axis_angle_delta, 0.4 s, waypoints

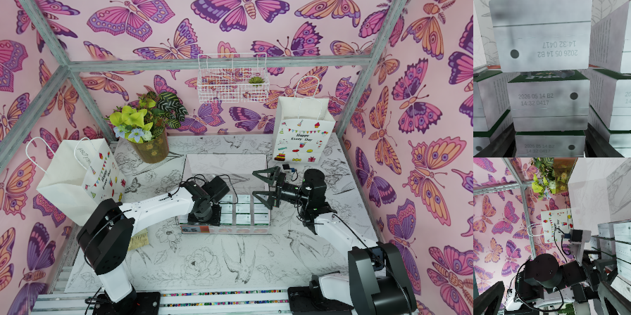R 300 -113 237, 39 92 -9, -17 -2 -99, 92. L 258 62 73, 19 0 -98, -10 -99 -2, 63. Camera -133 -40 919, 62 -1 -78, -3 -100 -1

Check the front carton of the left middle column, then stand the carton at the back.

right rotation: 0.19 -0.98 0.01 0.1
left position: 0.1 0.0 0.1; rotation: -0.09 -0.07 0.99 0.4; gripper: 5.6
